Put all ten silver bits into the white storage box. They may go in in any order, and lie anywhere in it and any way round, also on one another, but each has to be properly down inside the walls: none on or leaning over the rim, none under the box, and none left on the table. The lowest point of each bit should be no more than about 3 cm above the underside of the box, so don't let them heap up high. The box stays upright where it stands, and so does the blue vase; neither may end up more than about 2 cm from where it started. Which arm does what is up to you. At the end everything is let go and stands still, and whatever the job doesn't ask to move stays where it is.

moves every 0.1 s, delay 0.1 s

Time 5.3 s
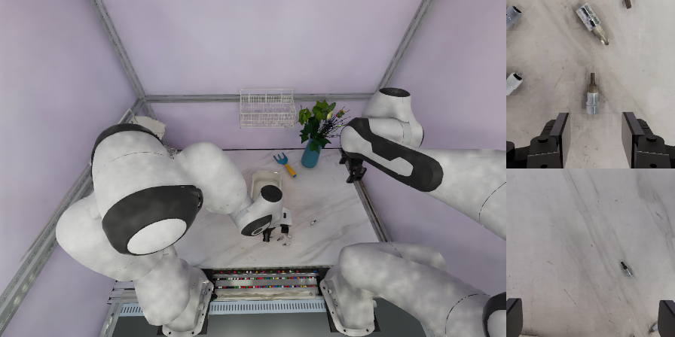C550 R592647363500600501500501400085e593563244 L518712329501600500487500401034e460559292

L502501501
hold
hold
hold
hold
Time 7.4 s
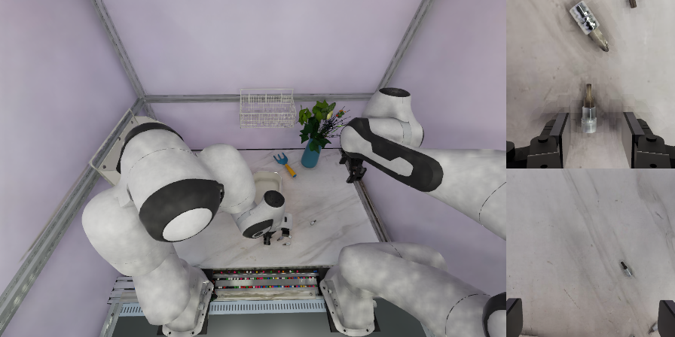C550 R592647363500600501500501400085e593563244 L518720328498600499488499401034e468563297

L504504504501500497500
L503504504501500497500
L501504503
L500504502
L499502501
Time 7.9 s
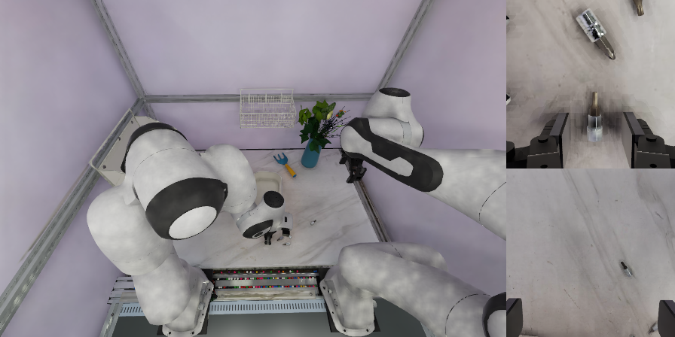C550 R592647363500600501500501400085e593563244 L519721329500600500489500401034e469563298

hold
hold
hold
hold
hold
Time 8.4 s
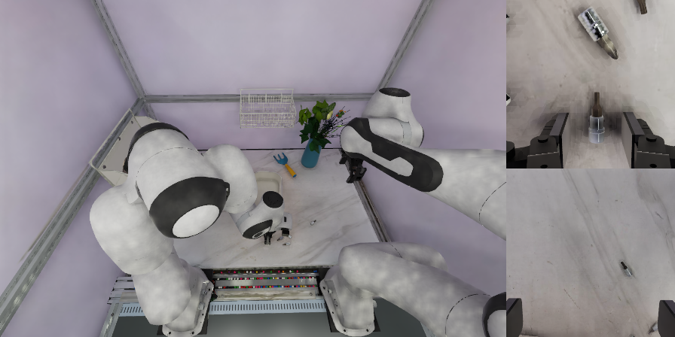C550 R592647363500600501500501400085e593563244 L519721329500600500488500401034e470564299

hold
hold
L500499499500500500466
L500498499500500500466
L500498499500500500469
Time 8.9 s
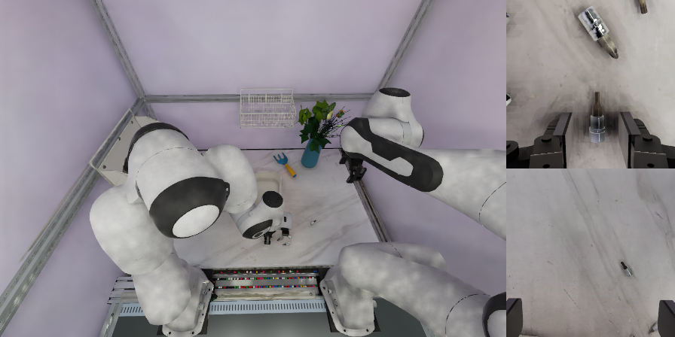C550 R592647363500600501500501400085e593563244 L519721329500600500488500401020e469564299

L500498499500500500479
L500486500500500500489
L500474501500500500490
L499450506500505500490
L497430511500511501490
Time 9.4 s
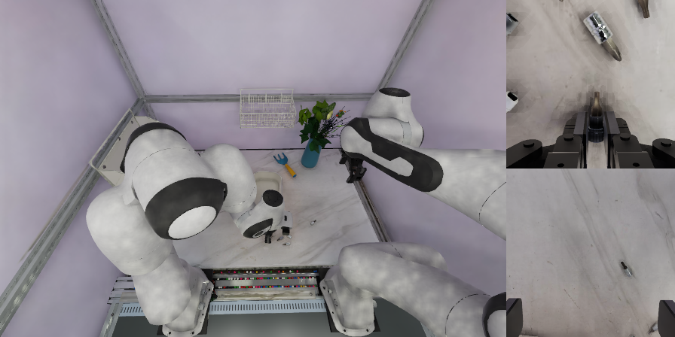C550 R592647363500600501500501400085e593563244 L520716331501600500486500401010e463561294

L496418524500518501490
L495414534500522501490
L495426550500525501490
L494441563500527501490
L494472572499528502490
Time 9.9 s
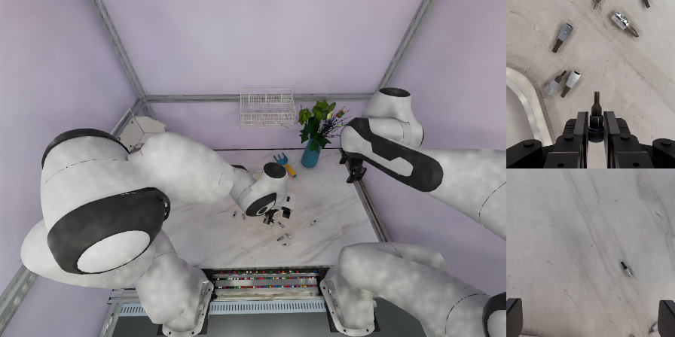C550 R592647363500600501500501400085e593563244 L520690344503600501461502408010e450557287

L495499578499528503490
L496532570498526504490
L499557562498524505490
L503571545498517504490
L507576534499512503490
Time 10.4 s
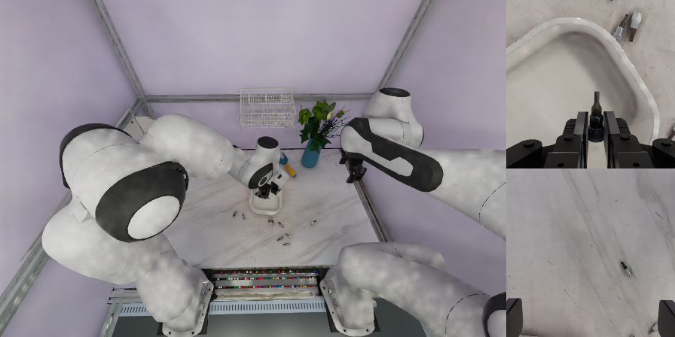C550 R592647363500600501500501400085e593563244 L517695368502600501434502425010e456560296

L508568522499507503490
L508557516499504502490
L507542512
L507531510
L506519508
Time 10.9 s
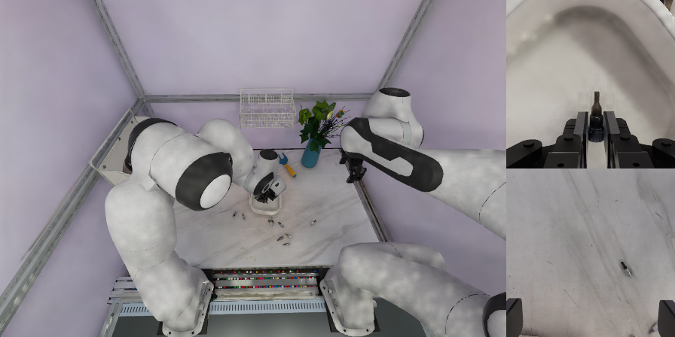C550 R592647363500600501500501400085e593563244 L518715372500600500430500429010e469567309

L506511506
L506506505
L506504504
L505504503
L502504502
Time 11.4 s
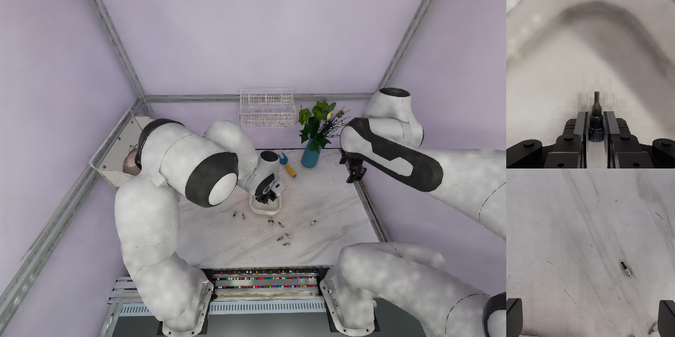C550 R592647363500600501500501400085e593563244 L519717374500600500430500429010e471569312

L501503501
hold
hold
hold
hold
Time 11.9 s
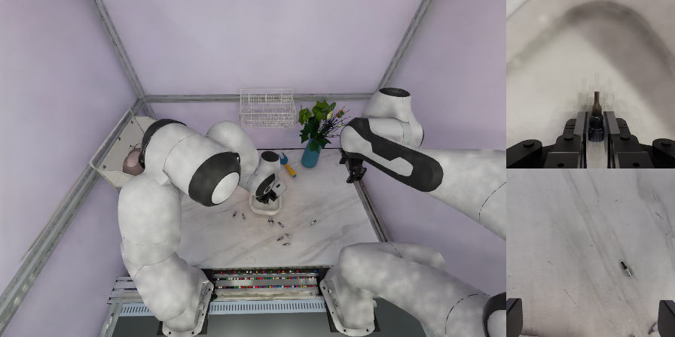C550 R592647363500600501500501400085e593563244 L519718374500600500430500429010e472570313

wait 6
L499499499500500500514
L499499499500500500514
L500485498500500500514
L501472496500500500505
L506448486
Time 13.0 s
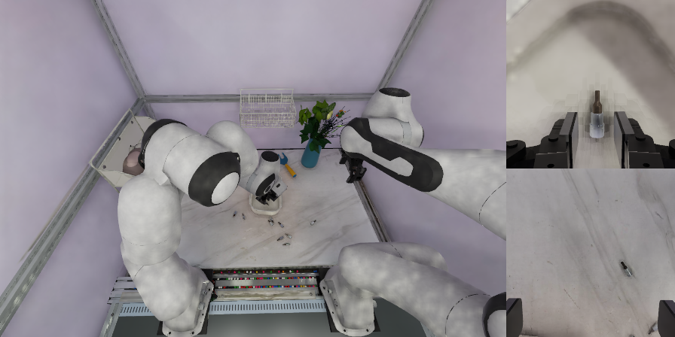C550 R592647363500600501500501400085e593563244 L520716375501600500430501429024e470569310

L510429474499502501500
L518422455499504502509
L523423441500505502509
L527447426500506503507
L528470418500507503500
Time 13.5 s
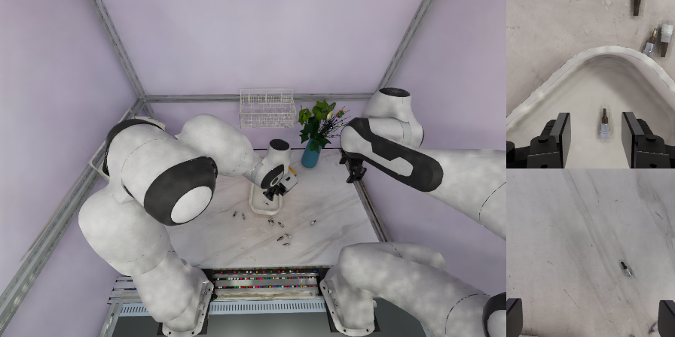C550 R592647363500600501500501400085e593563244 L531692363503600500426502433034e463562299

L520510428500506504500
L512541443500505504500
L501557467501503504500
L497564486502502503500
L495554497502501503500
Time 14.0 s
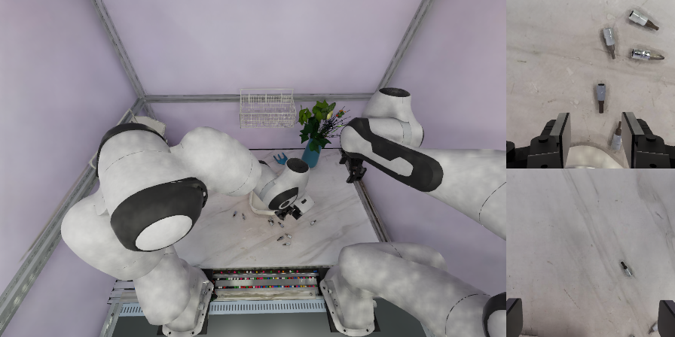C550 R592647363500600501500501400085e593563244 L539700342502600499421501439034e463561294

L496543501
L498526502
L499513502
L500505503
L500502503
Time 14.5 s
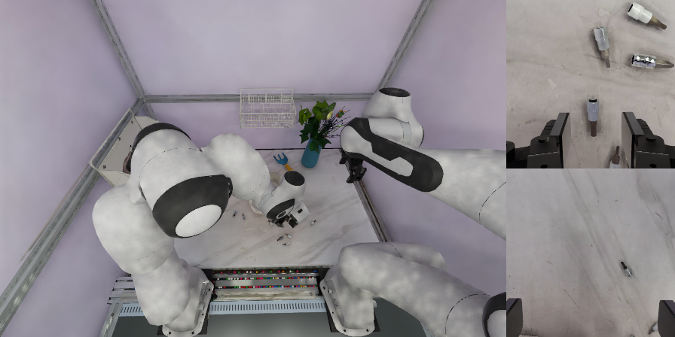C550 R592647363500600501500501400085e593563244 L538710341501600498421500439034e470564299

L500502503
L500502503
L500502502
L500502502
L500502501
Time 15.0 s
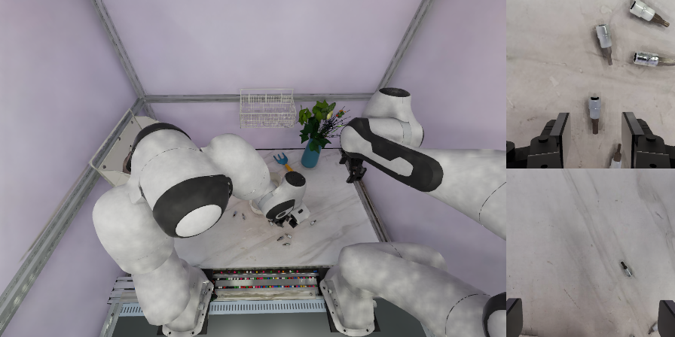C550 R592647363500600501500501400085e593563244 L538710342500600500421500439034e471564299

L500502501
hold
hold
hold
hold
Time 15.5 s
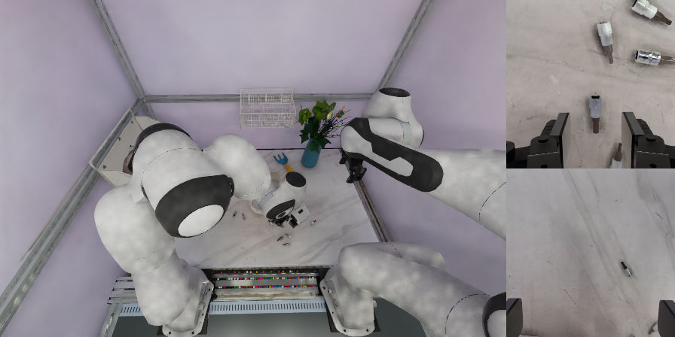C550 R592647363500600501500501400085e593563244 L538711342500600500421500439034e472565300

hold
L500509499
L500519499500499500500
L500527499
L500531499
L500527500
L501521501
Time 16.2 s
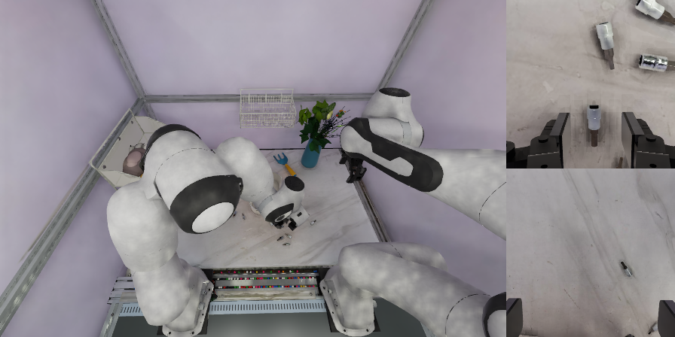C550 R592647363500600501500501400085e593563244 L538718342500600500421500438034e475567302

L502512502
L502505502
L502501502
L502499501
hold
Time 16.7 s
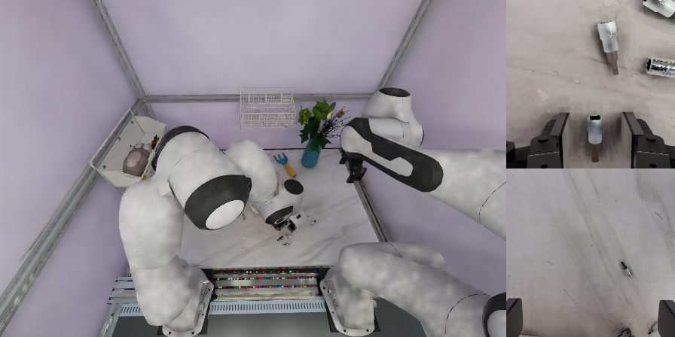C550 R592647363500600501500501400085e593563244 L538721342500600500421500438034e478570304

hold
hold
hold
L499500499500500500466
L499499499500500500466
L499499499500500500470
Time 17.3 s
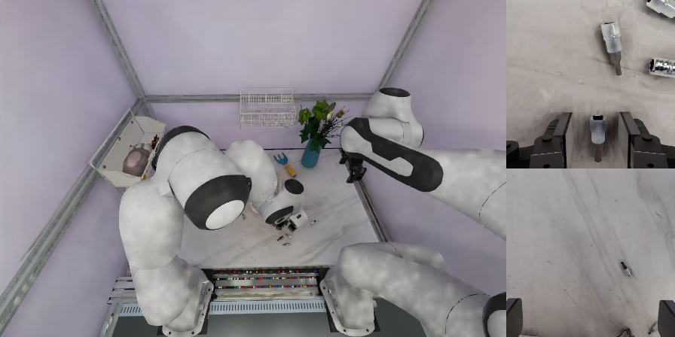C550 R592647363500600501500501400085e593563244 L538721342500600500421500438020e478570304

L499499499500500500480
L499486500500499500489
L499473500500499500490
L498447501499492500490
L496424502499485500490
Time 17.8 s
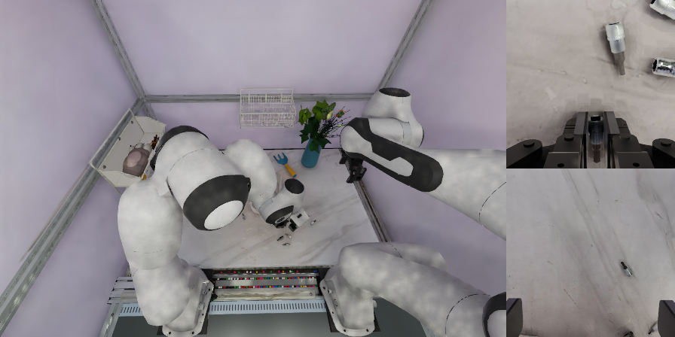C550 R592647363500600501500501400085e593563244 L539718343501600501423501437010e475568302

L491408508499475501490
L488400514499469500490
L480416532498464500490
L474435548498461500490
L470475561497460500490
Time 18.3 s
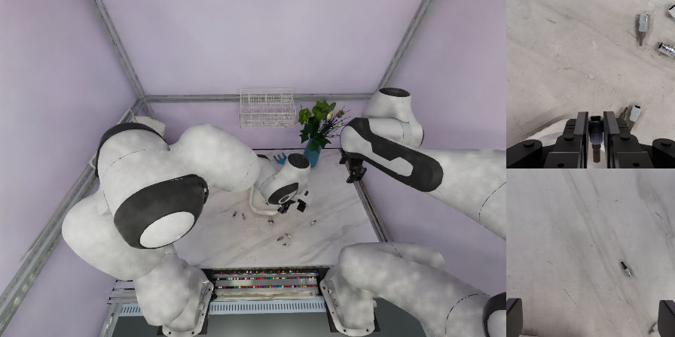C550 R592647363500600501500501400085e593563244 L537688353501600503451503413010e461560295

L469508568496460501490
L473539563495464501490
L480558556495467501490
L491567545496476500490
L498569536497483500490
